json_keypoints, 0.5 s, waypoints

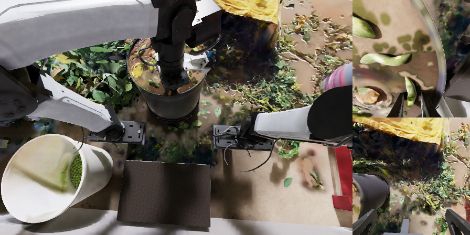R 281 -270 495, 46 2 -89, 2 -100 -2, 95. L 131 26 331, -2 3 -100, -94 -34 1, 25. Camera -87 -9 745, 27 4 -96, 5 -100 -3
{"right": {"points": [225.7, -272.9, 601.5, 280.0, -212.8, 496.0, 282.3, -327.4, 494.2]}, "left": {"points": [132.9, 21.7, 450.4, 109.2, 18.1, 330.7, 151.9, 33.3, 330.4]}}

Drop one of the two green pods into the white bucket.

{"left": {"points": [133.7, 20.5, 447.5, 121.0, 17.5, 327.5, 146.3, 26.8, 327.6]}}
